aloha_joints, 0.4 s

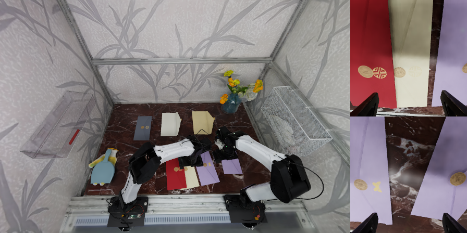R joints 21 83 52 -60 -1 8, 213 -220 66, -1 2 -100, 22 -98 -2, 85. L joints -61 116 90 -65 1 -69, 182 -27 58, -3 1 -100, 13 -99 -1, 84. Camera -120 60 886, 63 -1 -78, -2 -100 0
[-1.057, 2.025, 1.573, -1.135, 0.016, -1.196, 0.89, 0.373, 1.448, 0.914, -1.044, -0.013, 0.145, 0.90]

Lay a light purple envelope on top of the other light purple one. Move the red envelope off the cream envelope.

[-1.010, 1.912, 1.398, -1.058, 0.008, -1.101, 0.90, 0.517, 1.519, 0.975, -1.033, -0.021, 0.336, 0.91]
